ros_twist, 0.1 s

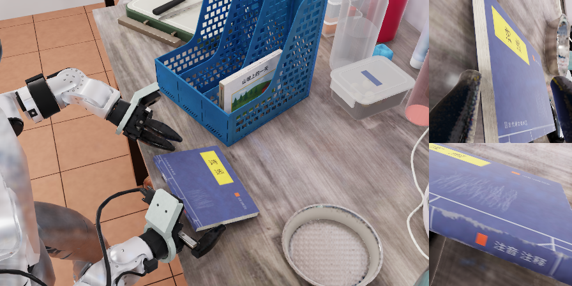R 290 -90 29, 95 22 -23, 26 -96 13, 78. L 315 65 65, 61 -64 -47, 10 -53 85, 47. Camera 68 -498 706, 36 59 -72, 86 -52 0

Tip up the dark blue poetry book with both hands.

right_twist: {linear: {x: -0.004, y: -0.001, z: -0.002}, angular: {x: 0.00, y: 0.00, z: 0.00}}
right_gripper: {position: 0.077}
left_twist: {linear: {x: 0.004, y: 0.001, z: -0.001}, angular: {x: 0.00, y: 0.00, z: 0.00}}
left_gripper: {position: 0.046}
